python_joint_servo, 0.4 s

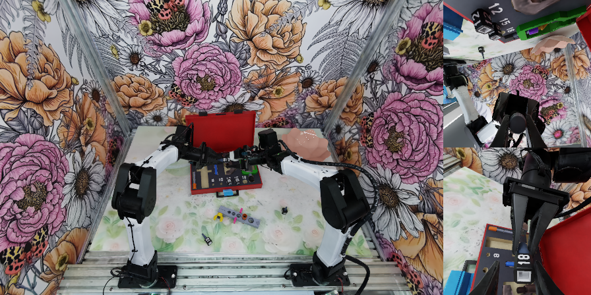R joints 25 106 74 -3 -52 -58, 377 12 192, 13 92 -36, 90 5 43, 39. L joints -13 113 84 -29 66 -110, 391 52 183, -1 -94 -35, 96 -10 24, 17. Camera -137 54 881, 65 -1 -76, -1 -100 1
right.servo_j([0.431, 1.857, 1.285, -0.061, -0.909, -1.006])
right.gripper.move(0.039)
left.servo_j([-0.231, 1.971, 1.464, -0.505, 1.152, -1.917])
left.gripper.move(0.017)

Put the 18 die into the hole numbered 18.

right.servo_j([0.453, 1.870, 1.299, -0.022, -0.865, -0.974])
left.gripper.move(0.000)
